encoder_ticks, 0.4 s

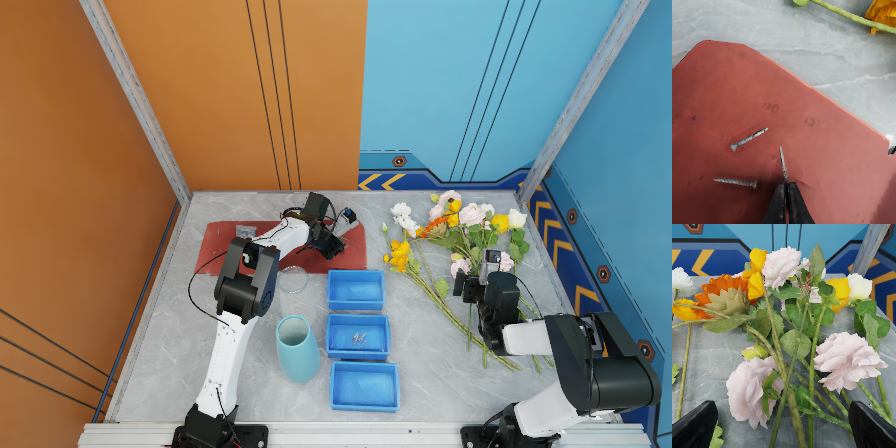R joints 3 90 20 45 11 2, 380 -314 84, 90 -14 -41, -13 -99 6, 94. L joints -21 139 106 -30 22 28, 507 50 18, 27 -50 -82, -82 -57 8, 3. Camera -121 55 900, 63 1 -77, 0 -100 -1
2084,3078,2280,2560,2173,2070,94,1814,3627,3259,1705,2299,2364,3

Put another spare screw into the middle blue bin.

2084,3078,2280,2560,2173,2070,94,1827,3551,3274,1600,2304,2379,0
